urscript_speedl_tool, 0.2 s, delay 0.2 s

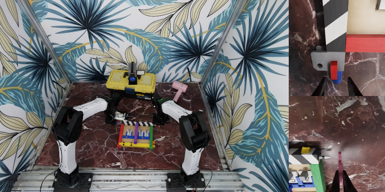R 112 844 425, 0 100 1, 100 0 -5, 4. L -197 865 455, 1 100 3, -5 3 -100, 35. Camera 898, 1 79 62, 100 -2 0

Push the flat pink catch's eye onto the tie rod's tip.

speedl(in_tool([0.000, 0.000, 0.000, 0.00, 0.00, 0.00]), a=5) # right
rq_move(255) # right
speedl(in_tool([-0.001, 0.001, 0.004, -0.02, -0.01, 0.00]), a=5) # left
rq_move(158) # left
